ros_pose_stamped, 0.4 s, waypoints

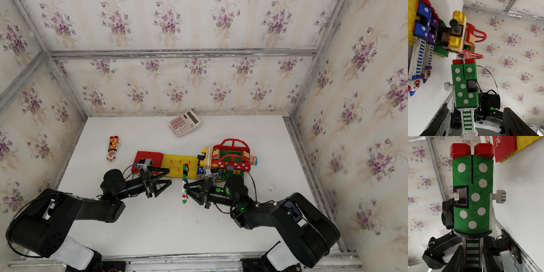R 237 -12 153, 28 96 -10, -22 -4 -97, 22. L 281 63 160, 35 -94 -3, 14 2 99, 61. Camera -126 -59 878, 65 -2 -76, -2 -100 1
right_pose: {position: {x: 0.2367, y: -0.0117, z: 0.1528}, orientation: {x: -0.720, y: 0.179, z: -0.026, w: 0.670}}
right_gripper: {position: 0.0218}
left_pose: {position: {x: 0.2812, y: 0.0632, z: 0.1598}, orientation: {x: 0.696, y: 0.177, z: 0.077, w: 0.692}}
left_gripper: {position: 0.0613}

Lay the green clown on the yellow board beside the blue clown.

right_pose: {position: {x: 0.2643, y: 0.0020, z: 0.1667}, orientation: {x: -0.750, y: 0.195, z: -0.050, w: 0.630}}
right_gripper: {position: 0.0000}
left_pose: {position: {x: 0.2960, y: 0.1066, z: 0.1334}, orientation: {x: 0.785, y: 0.160, z: 0.065, w: 0.596}}
left_gripper: {position: 0.0619}
